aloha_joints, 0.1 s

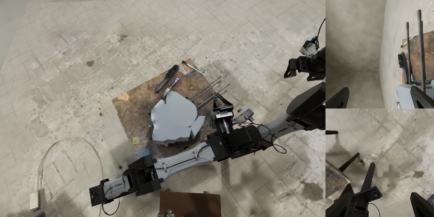R joints -50 95 98 -93 -1 -23, 185 -557 212, 1 2 -100, -46 -89 -2, 88. L joints -88 134 118 -24 -75 48, 186 -198 226, 97 -15 -16, -17 -3 -99, 92. Camera 1 31 865, 34 -4 -94, -30 -95 -7
[-1.528, 2.341, 2.062, -0.413, -1.315, 0.841, 1.00, -0.879, 1.661, 1.703, -1.617, -0.025, -0.405, 0.96]

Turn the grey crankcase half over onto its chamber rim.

done
